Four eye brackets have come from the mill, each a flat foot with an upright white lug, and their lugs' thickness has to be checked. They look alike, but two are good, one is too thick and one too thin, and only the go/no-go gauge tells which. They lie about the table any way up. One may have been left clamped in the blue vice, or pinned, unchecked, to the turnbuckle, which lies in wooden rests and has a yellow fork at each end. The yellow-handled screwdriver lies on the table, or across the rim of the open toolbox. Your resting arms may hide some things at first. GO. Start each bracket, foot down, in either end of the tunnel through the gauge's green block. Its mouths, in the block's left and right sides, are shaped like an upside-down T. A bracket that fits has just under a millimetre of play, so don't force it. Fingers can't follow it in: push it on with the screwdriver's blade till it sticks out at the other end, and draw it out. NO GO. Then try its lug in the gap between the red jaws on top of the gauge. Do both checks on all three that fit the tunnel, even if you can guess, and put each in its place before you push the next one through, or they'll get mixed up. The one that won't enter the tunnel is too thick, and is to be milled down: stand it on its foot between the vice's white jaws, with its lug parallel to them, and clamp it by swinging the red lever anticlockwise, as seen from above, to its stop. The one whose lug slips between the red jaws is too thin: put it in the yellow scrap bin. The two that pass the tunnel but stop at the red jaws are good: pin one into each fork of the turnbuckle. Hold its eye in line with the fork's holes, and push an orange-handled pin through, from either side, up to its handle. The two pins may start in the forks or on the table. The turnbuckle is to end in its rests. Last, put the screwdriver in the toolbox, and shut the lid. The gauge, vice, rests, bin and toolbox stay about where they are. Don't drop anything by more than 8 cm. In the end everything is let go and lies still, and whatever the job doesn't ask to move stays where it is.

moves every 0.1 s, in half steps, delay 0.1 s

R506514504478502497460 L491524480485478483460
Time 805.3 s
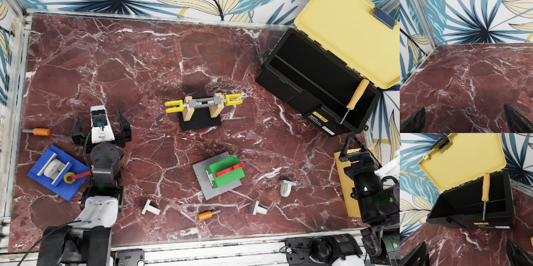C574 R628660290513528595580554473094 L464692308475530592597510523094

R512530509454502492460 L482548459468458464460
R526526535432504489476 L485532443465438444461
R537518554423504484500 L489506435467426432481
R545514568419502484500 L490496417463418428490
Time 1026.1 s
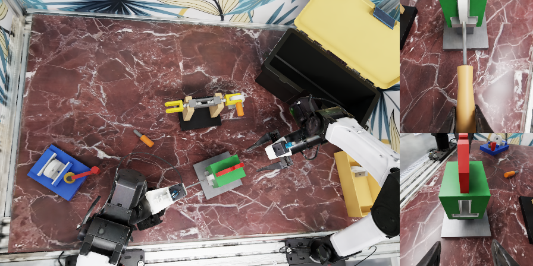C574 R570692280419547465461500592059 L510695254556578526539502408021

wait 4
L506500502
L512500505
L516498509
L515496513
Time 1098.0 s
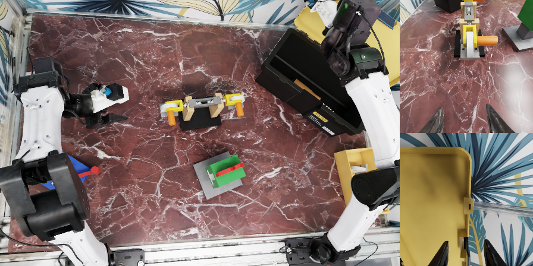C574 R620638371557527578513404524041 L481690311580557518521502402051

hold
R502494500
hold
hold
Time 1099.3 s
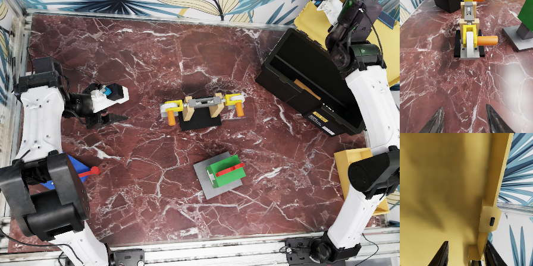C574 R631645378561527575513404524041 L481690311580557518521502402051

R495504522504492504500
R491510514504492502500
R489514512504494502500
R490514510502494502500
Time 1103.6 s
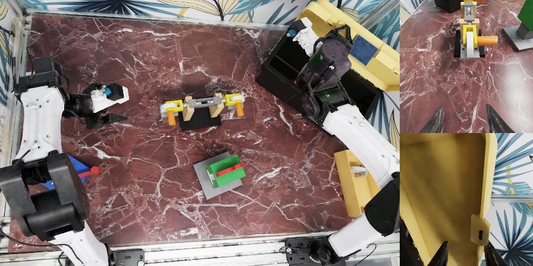C574 R614647357559509580506400507042 L481690311580557518521502402051

R470526460496502498500
R474524465
R476520467
R485512477
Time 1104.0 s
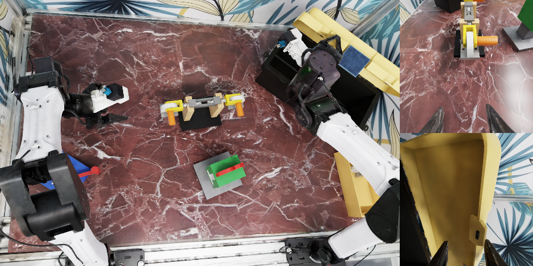C574 R609651351559510580504401510042 L481690311580557518521502402051

R495504486
R502498494504502504500
R506494496506502504500
R508490498508504504500
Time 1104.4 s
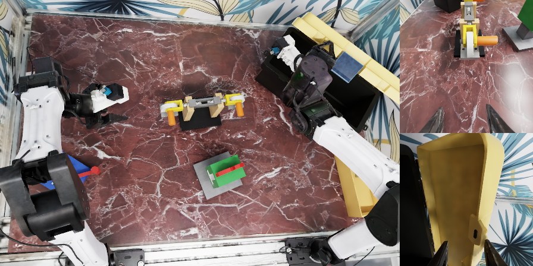C574 R607653349558512580502401514042 L481690311580557518521502402051

R508488498510504504500
R506484498510504506500
R506484498510504506500
R506484498510504504500
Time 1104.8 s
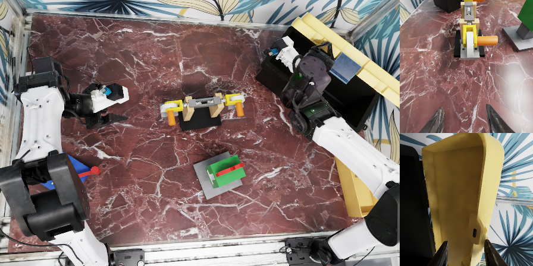C574 R606654349558513581502401514042 L481690311580557518521502402051

R506484498508504504500
R506484498508504502500
R506484498508504502500
R506484500508504502500
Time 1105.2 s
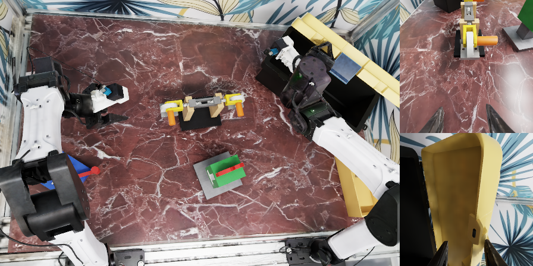C574 R606654349558513581503401513042 L481690311580557518521502402051

R506486498506502502500
R506486498506502502500
R506484500506504502500
R506484500506502502500
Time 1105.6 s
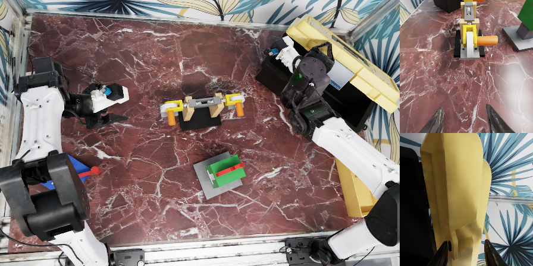C574 R606654349558512581503401513042 L481690311580557518521502402051

R504486500
R504486500
R504486500
R504486500
R504488498
R502488498
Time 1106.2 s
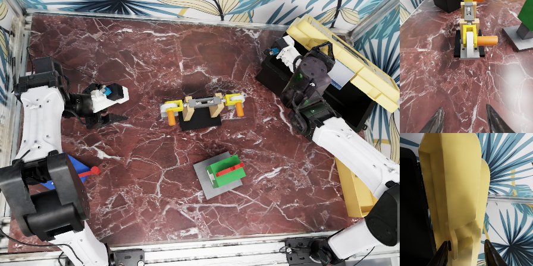C574 R607654349558512581504401512042 L481690311580557518521502402051

R502490498
R502490498
R502492498
R498510492494502504513
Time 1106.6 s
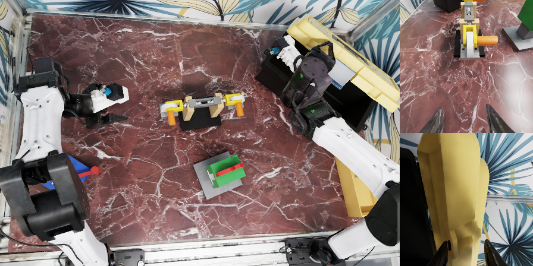C574 R607654349558512581504401511042 L481690311580557518521502402051

R497526488488502505513
R489538481486502507519
R483548479484500507512
R477554477484498507513
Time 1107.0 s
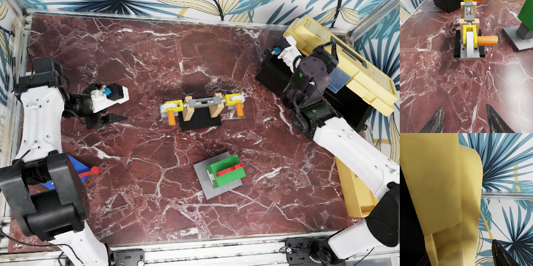C574 R608655348560514579508401512063 L481690311580557518521502402051

R475556477484496507507
R473562475484496505500
R471568475484494503500
R471570475484494501500
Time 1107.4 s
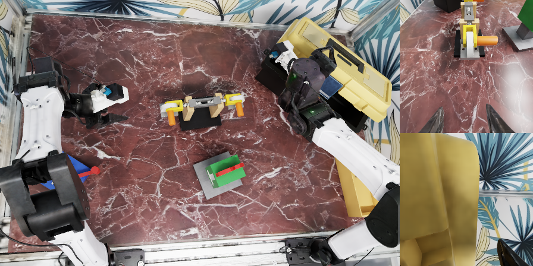C574 R607660346560519578512402514073 L481690311580557518521502402051

R473568475484494501500
R471560475486494501500
R469556472486494499500
R463550468486494497500
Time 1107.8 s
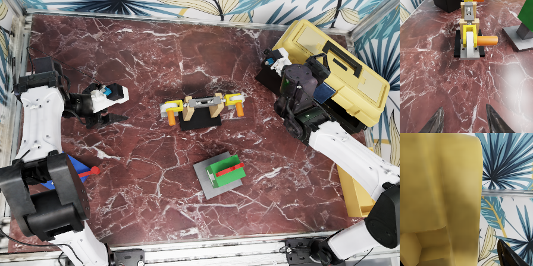C574 R605665344559522578514402516073 L481690311580557518521502402051

R462544464488496497500
R462538460488496497500
R462536458488496497500
R462530450488496495500
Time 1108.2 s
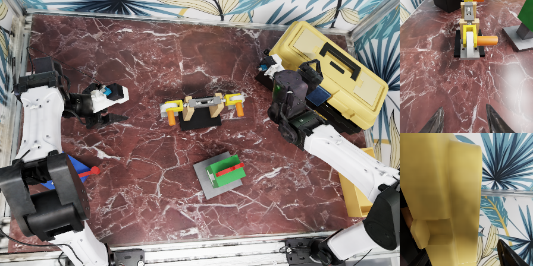C574 R602668340559523577515403518073 L481690311580557518521502402051

R461522442488496495500
R459510440492496496500
R461500442494498498500
R476516457490498496500
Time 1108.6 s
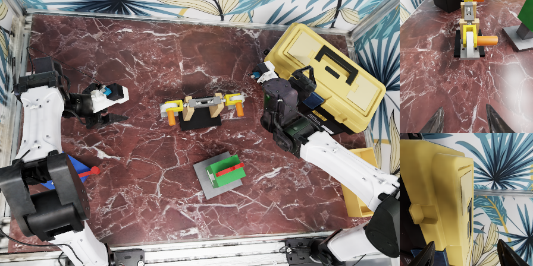C574 R596666335557523579516403516073 L481690311580557518521502402051

R487534469484498491500
R495538480483498489500
R493538482483498489500
R493538484483496489500
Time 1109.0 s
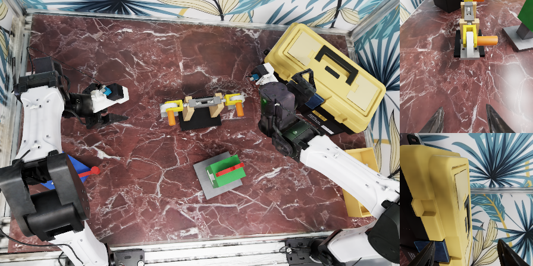C574 R595665332558522578518403514073 L481690311580557518521502402051

R491536484483496489500
R491534488484496491500
R494530490486496491500
R498526494490498494500
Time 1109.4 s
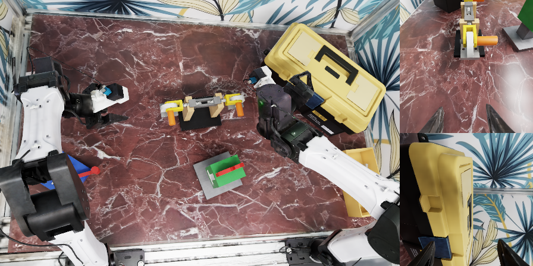C574 R594666330558523578516403518073 L481690311580557518521502402051

R500522498492498496500
R498518498494498496500
R498514500
R498512502
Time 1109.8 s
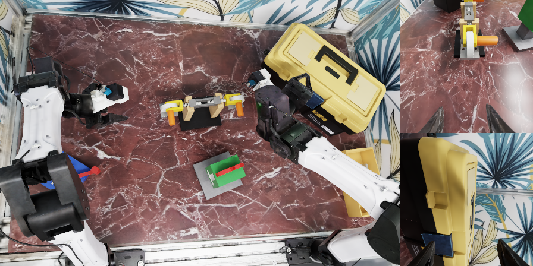C574 R594668330558524578513403520073 L481690311580557518521502402051

R498506502
R496502504
R498498504
R498498504
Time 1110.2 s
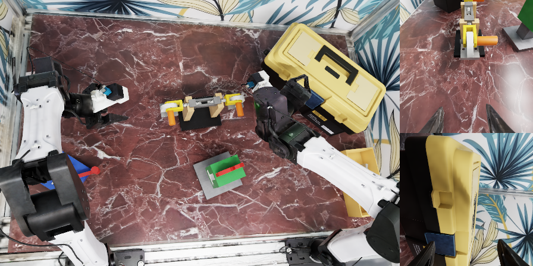C574 R594670329558525577512403522073 L481690311580557518521502402051

R498498502
hold
hold
hold
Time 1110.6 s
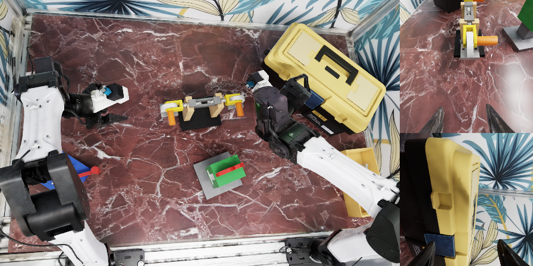C574 R594669330558525578512403521073 L481690311580557518521502402051

hold
hold
hold
hold
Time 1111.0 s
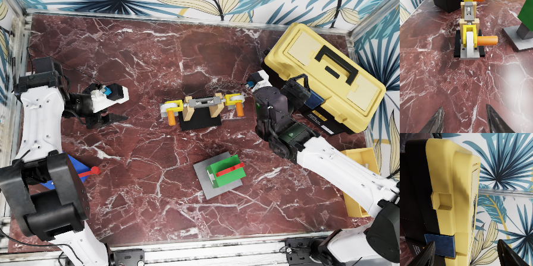C574 R594669330558525578513403522073 L481690311580557518521502402051

hold
hold
hold
hold
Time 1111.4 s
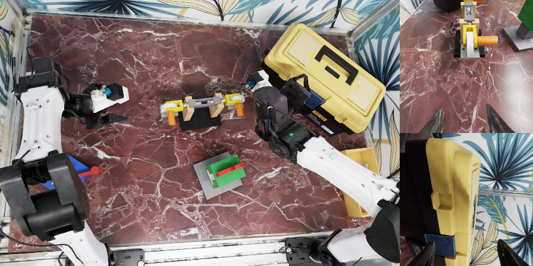C574 R594669330558525578513403522073 L481690311580557518521502402051

hold
hold
hold
hold
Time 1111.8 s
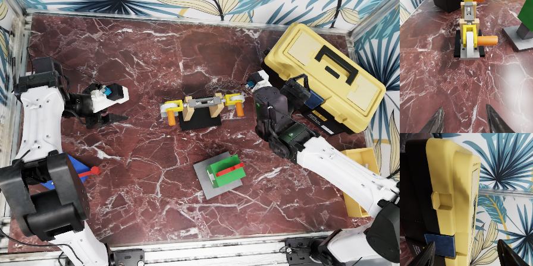C574 R594669330558525578513403522073 L481690311580557518521502402051

done
